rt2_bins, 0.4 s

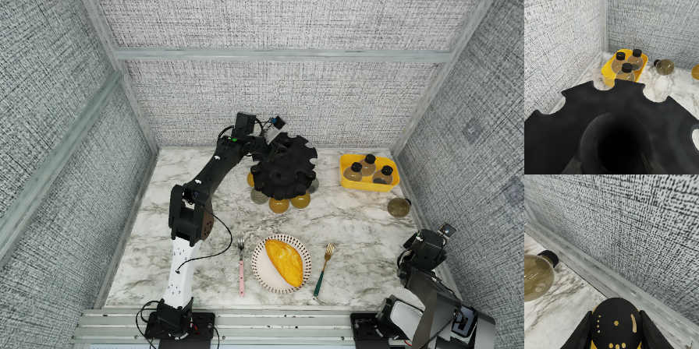R 232 -498 99, 55 -72 -41, -79 -61 0, 41. L 520 -16 252, 30 -87 -39, -94 -34 2, 38. Camera -126 66 888, 63 0 -77, 0 -100 0

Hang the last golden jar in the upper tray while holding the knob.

0 142 155 146 128 127 159 159 129 129 128 127 128 142 167
